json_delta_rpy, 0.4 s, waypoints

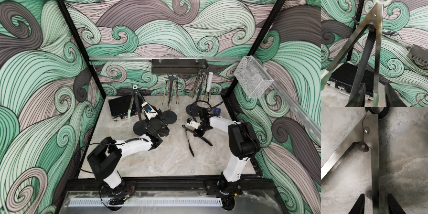R 344 -206 19, 14 19 -97, 76 -65 -2, 32. L 348 138 328, 85 53 7, 48 -81 32, 29. Camera -130 60 887, 65 0 -76, 0 -100 0

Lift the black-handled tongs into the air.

{"right": {"position": {"x": 0.4, "y": -0.5, "z": -0.5}, "rotation": {"roll": -0.1, "pitch": 0.0, "yaw": -0.1}}, "left": {"position": {"x": -4.2, "y": -1.0, "z": 7.3}, "rotation": {"roll": -0.3, "pitch": -1.0, "yaw": -0.5}, "grip": 0.32}}
